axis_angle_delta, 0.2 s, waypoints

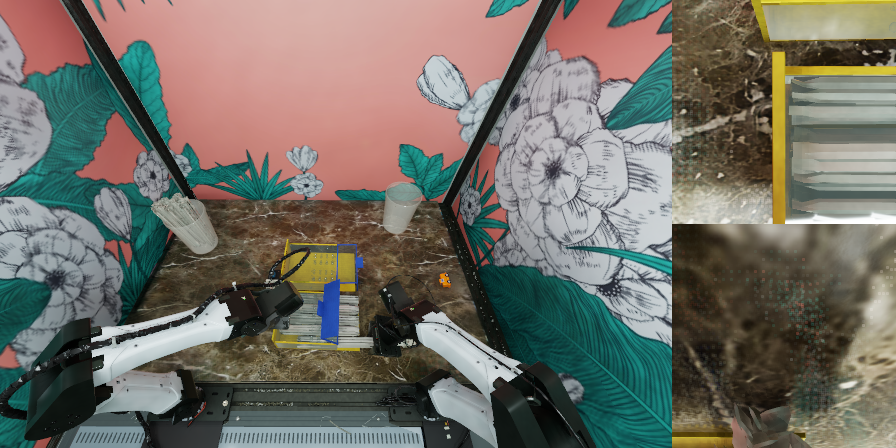R 137 -168 29, -5 43 -90, -100 -3 4, 40. L 207 102 83, 41 -1 -91, -3 -100 0, 4. Camera -52 -61 799, 64 -1 -77, 0 -100 1

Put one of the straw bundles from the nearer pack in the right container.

right position: 0.7 0.4 0.1; rotation: -0.30 -0.94 -0.15 1.6; gripper: 3.5
left position: 0.0 0.0 0.0; rotation: 0.76 0.15 -0.63 0.1; gripper: 0.1
